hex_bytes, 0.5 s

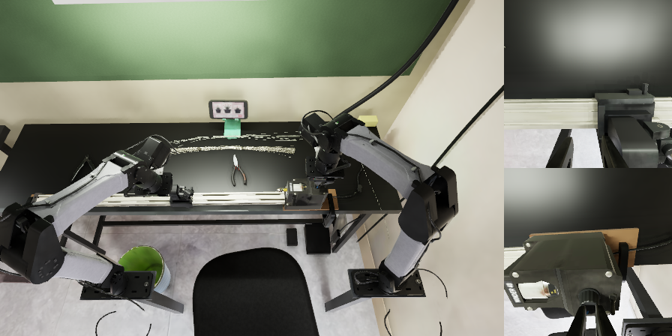R 193 772 412, 1 100 -1, 100 -1 -4, 10. L -299 815 409, 0 97 24, 100 0 0, 28. Camera 909, -1 86 51, 100 2 0

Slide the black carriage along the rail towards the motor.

8008008007FF7FF807E5B7FB8077F7800800800B0A
